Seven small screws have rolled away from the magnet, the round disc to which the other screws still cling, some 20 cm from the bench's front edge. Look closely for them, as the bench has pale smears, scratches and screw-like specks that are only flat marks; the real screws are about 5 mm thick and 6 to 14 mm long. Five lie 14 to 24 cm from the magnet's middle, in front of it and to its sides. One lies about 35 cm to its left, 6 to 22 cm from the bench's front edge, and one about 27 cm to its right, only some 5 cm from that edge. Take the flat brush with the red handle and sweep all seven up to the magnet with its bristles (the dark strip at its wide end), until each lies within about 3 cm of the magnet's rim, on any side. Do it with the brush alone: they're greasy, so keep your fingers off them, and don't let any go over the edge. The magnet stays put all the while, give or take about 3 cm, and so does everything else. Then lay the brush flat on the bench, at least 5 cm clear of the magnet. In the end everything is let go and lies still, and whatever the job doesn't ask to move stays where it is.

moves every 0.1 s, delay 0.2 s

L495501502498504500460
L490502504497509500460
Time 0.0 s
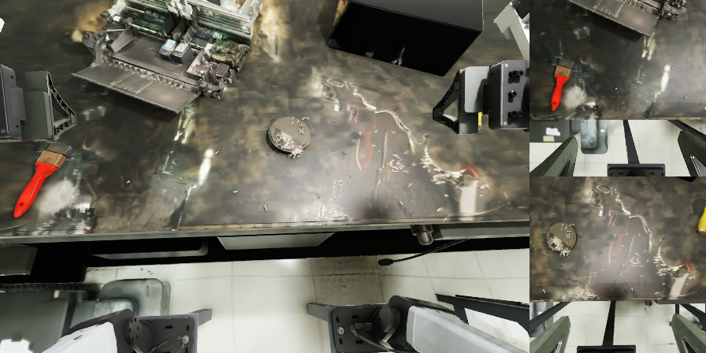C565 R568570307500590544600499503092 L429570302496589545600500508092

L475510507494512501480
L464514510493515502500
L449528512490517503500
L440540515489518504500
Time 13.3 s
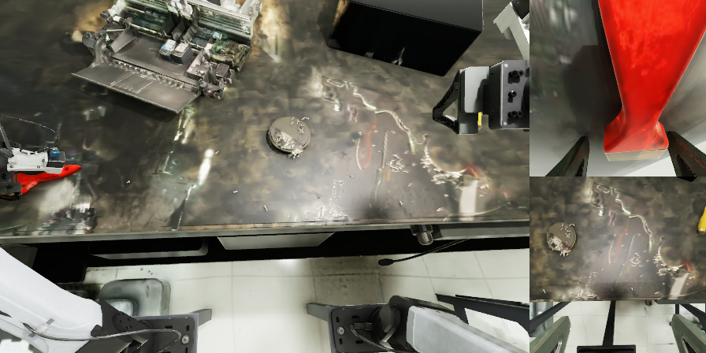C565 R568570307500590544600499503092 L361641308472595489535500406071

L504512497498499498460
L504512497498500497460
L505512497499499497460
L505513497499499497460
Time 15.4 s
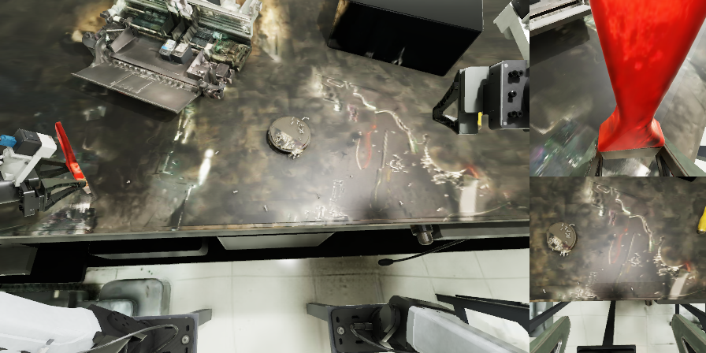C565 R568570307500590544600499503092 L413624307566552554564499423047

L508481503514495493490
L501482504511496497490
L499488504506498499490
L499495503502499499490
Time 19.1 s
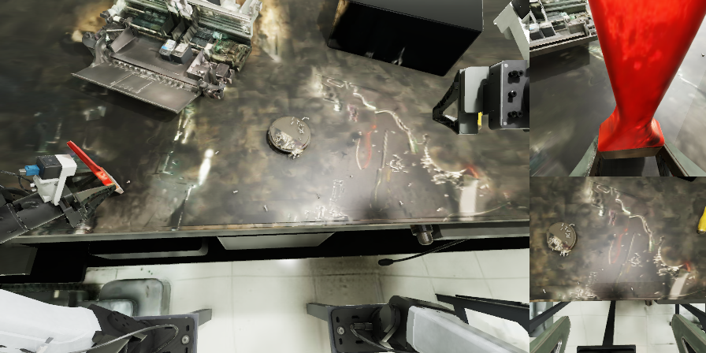C565 R568570307500590544600499503092 L422630310570534563567500426047

L537504523500517499490
L539506520497517498490
L541507518495515497490
L541507518496513498490
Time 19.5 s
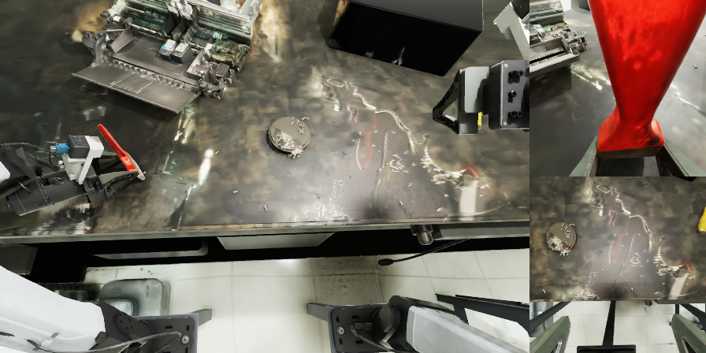C565 R568570307500590544600499503092 L432629318579534552555500416047

L540507517496512498490
L540506516495510498490
L541505515494509498490
L544504509492507497490
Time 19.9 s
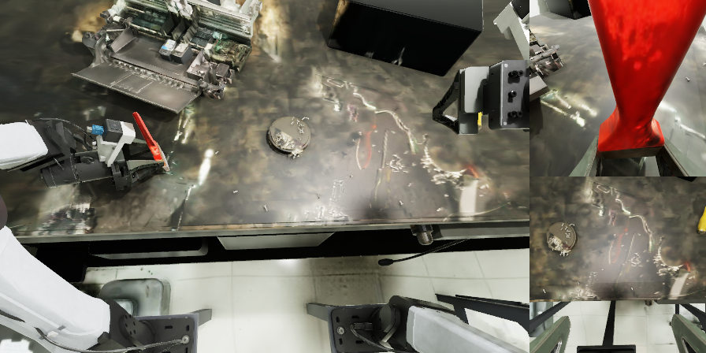C565 R568570307500590544600499503092 L446629324586534537540499408047

L545503505491505497490
L544504503490503497490
L544505500488502498490
L542503503489500499490
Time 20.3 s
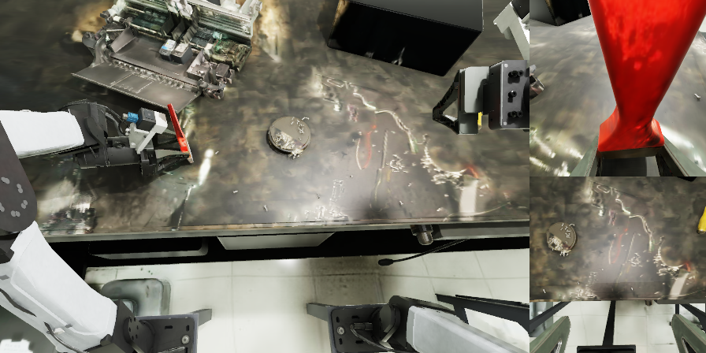C565 R568570307500590544600499503092 L462630329590534528530499405047

L541504503489499501490
L540506504489498502490
L539507505490497502490
L539513505490496502490
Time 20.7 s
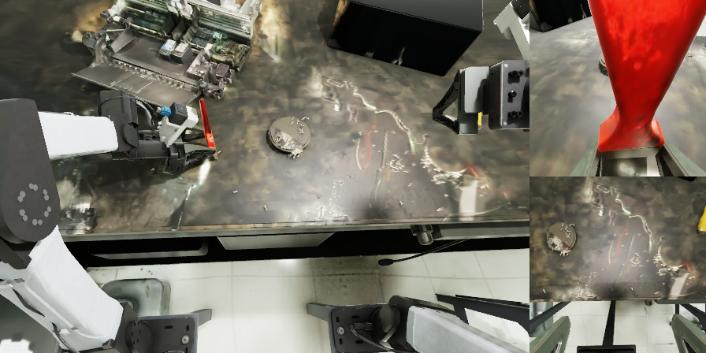C565 R568570307500590544600499503092 L476630332591533524527498404047

L539519504488495503490
L539515509491496503490
L539511515494496503490
L535512515496496503490
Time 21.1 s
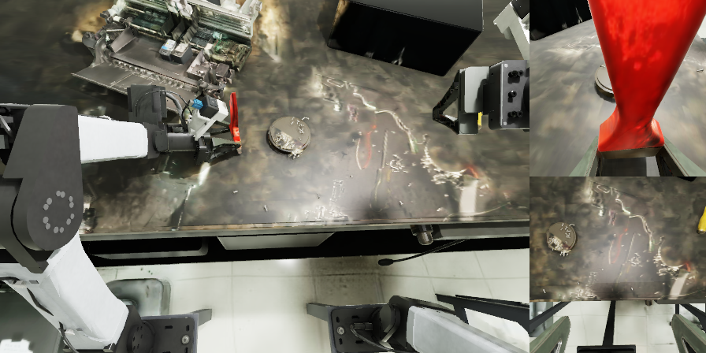C565 R568570307500590544600499503092 L490629336591534524526498403047

L531510515498497503490
L520502511499497502490
L512494508500497502490
L503484506500496502490
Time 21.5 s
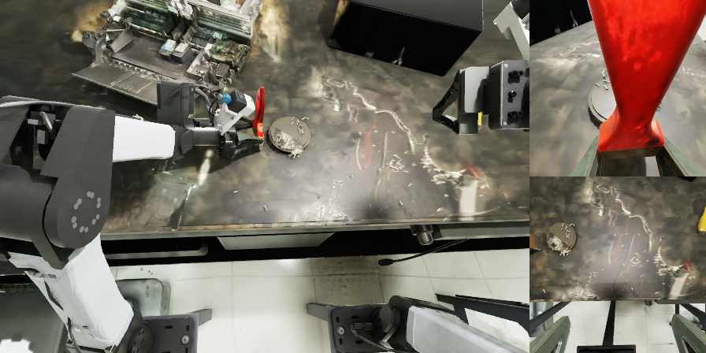C565 R568570307500590544600499503092 L500629338591534523525498403047

L499474504500495503490
L485472488501489503490
L472475474502484502490
L461491454499481502490
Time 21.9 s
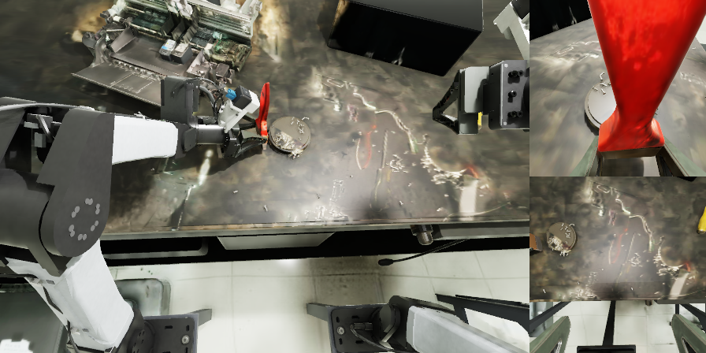C565 R568570307500590544600499503092 L501625337591535524527495404047

L455506447497478502490
L453513442497477503490
L454515439498477503490
L461521451499480502490
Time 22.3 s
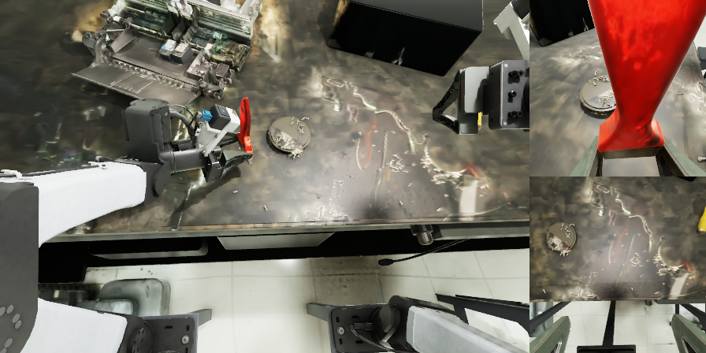C565 R568570307500590544600499503092 L491619320586534538541498409047

L468527464500484502490
L482539481495489502490
L493544491492493503490
L502533510492492503490
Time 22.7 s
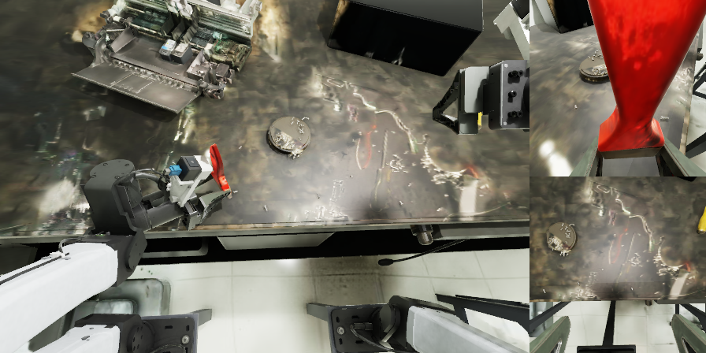C565 R568570307500590544600499503092 L480624302579532553556500417047

L506521521494490503490
L514509530497487502490
L517505536498483502490
L521506536497480501490
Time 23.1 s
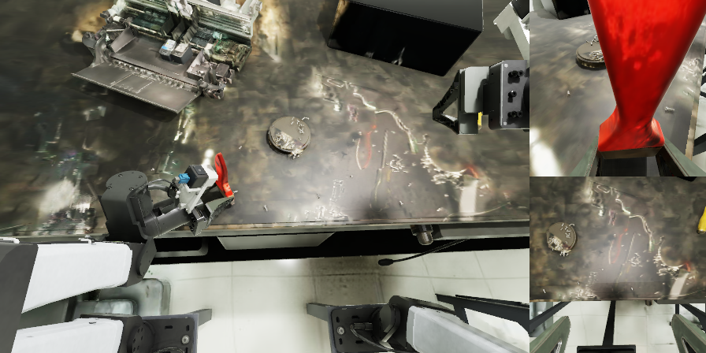C565 R568570307500590544600499503092 L483630304577535554558497419047

L521506536497479501490
L521505537498480501490
L522504538499481501490
L522505537499484502490
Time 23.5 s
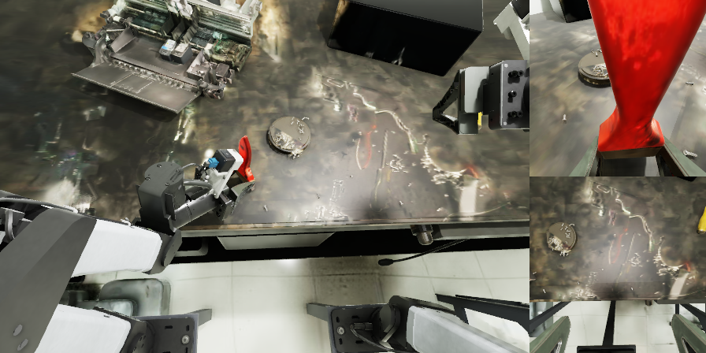C565 R568570307500590544600499503092 L495630313571535561566497425047

L523506536499487502490
L520507534499489503490
L519507531499492503490
L513505524500493502490
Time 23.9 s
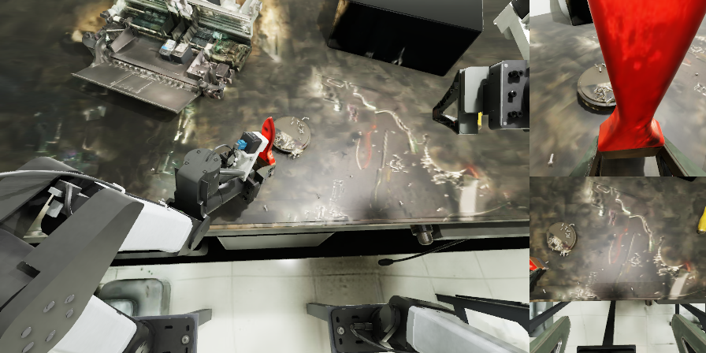C565 R568570307500590544600499503092 L505630322567535565570496429047

L509505518500495502490
L501489513501493502490
L496471512503491501490
L481466495503481500490
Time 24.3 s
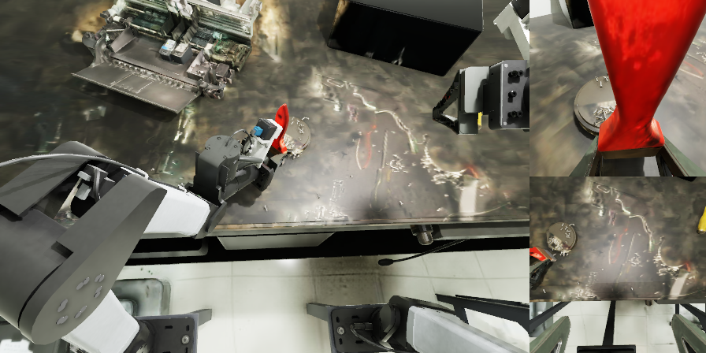C565 R568570307500590544600499503092 L510630328566536566572496430047

L469466481503473500490
L457482455501463500490
L449496440501456499490
L451501433502458498490
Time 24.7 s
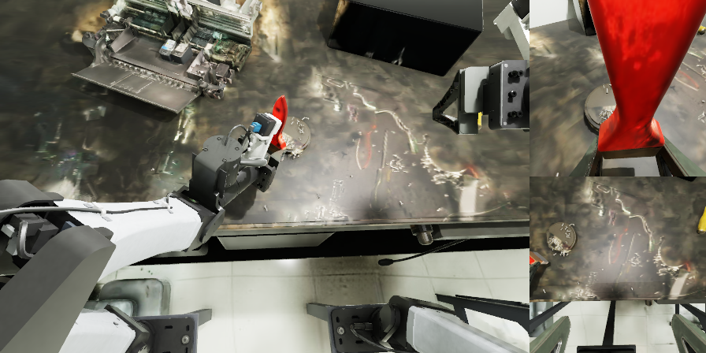C565 R568570307500590544600499503092 L507620322558535574580497439047

L452499434504460497490
L462498449504469498490
L472496463505477499490
L477495485505482499490
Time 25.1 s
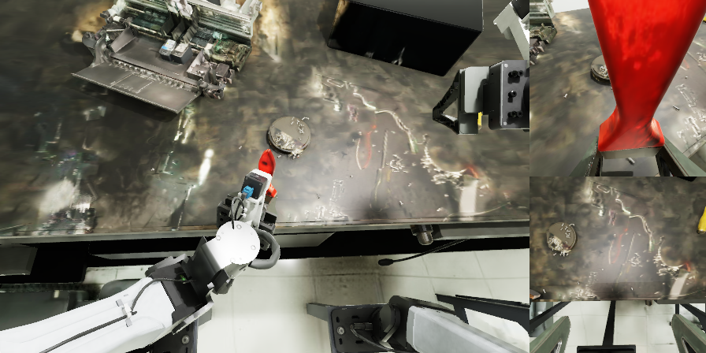C565 R568570307500590544600499503092 L502621296538538584592497460047

L480496498505486499490
L486501504504491502490
L494506502502498506490
L495507501501499506490
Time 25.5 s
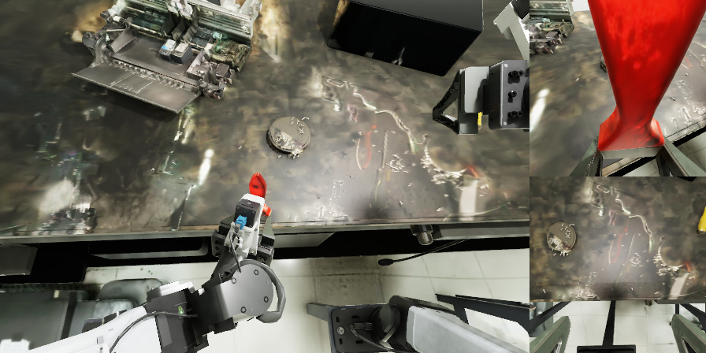C565 R568570307500590544600499503092 L499620288530536588595495469047

L494506501501498506490
L493504502502497505490
L493504502502497505490
L493504502502497505490
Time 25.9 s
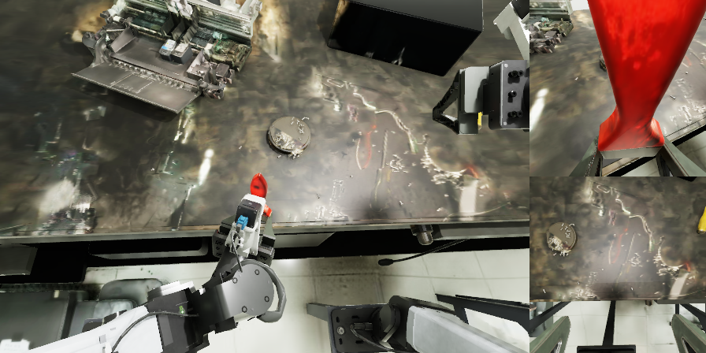C565 R568570307500590544600499503092 L499621288531537588595496469047

L493503502502497505490
L493503502502497505490
L493503502502497505490
L493503502502497505490
L493503502502497504490
L493503502502497504490
L494502502502497503490
L494501502502497503490
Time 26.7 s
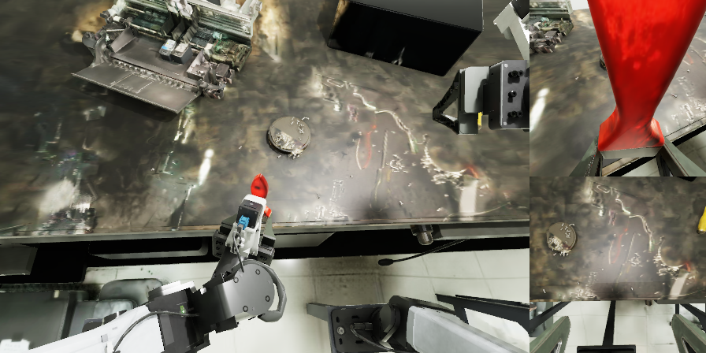C565 R568570307500590544600499503092 L499621288530538588595498468047

L494501502502497502490
L494500502502497502490
L494500502502497502490
L494500502502497501490
L494500502502497501490
L494500502502497501490
L494500501502497501490
L494500502502497501490
L497508501501498501490
L500515500500499501490
L498527502499499503490
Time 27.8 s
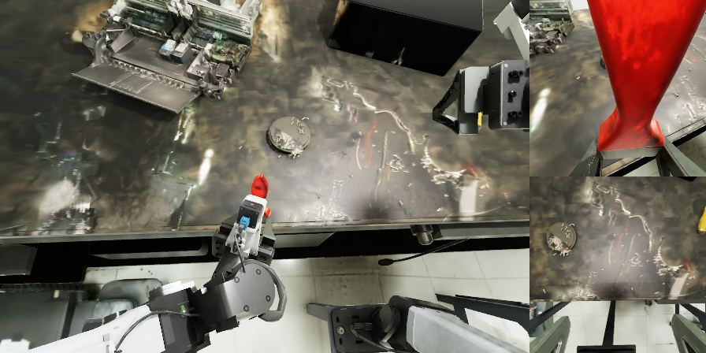C565 R568570307500590544600499503092 L499621288530537588595498469047

L497534503498499504490
L504529510498501504490
L510520516500503503490
L513509527501503502490
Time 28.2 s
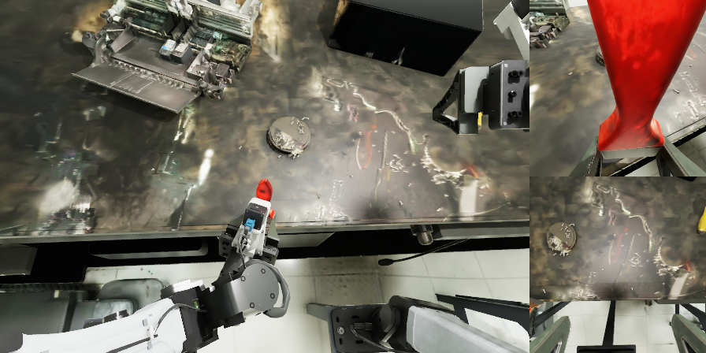C565 R568570307500590544600499503092 L502628289530537588595498468047

L515505533500503503490
L514504538500503503490
L515504539500503502490
L514505540499503503490
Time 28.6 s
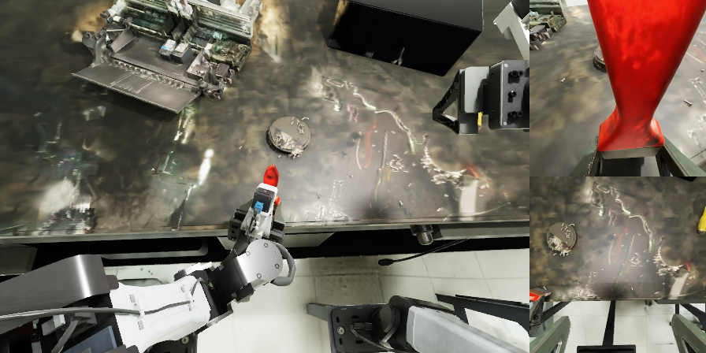C565 R568570307500590544600499503092 L505630301530536588595498468047

L513506540498503503490
L513507540498502503490
L513506540498502503490
L511506537499502502490
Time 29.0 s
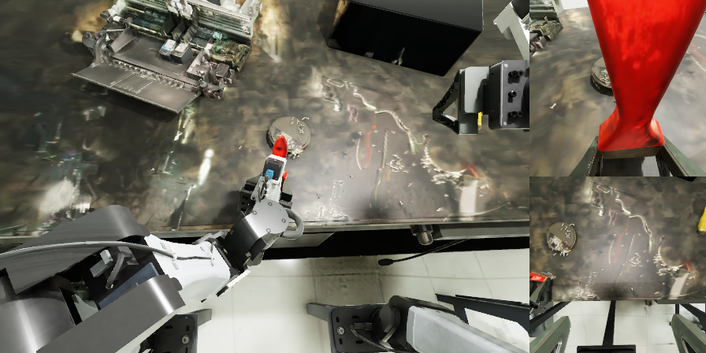C565 R568570307500590544600499503092 L509630313530536588595498469047

L509506535499501502490
L506506527
L504504520499500502490
L498486512500497500490
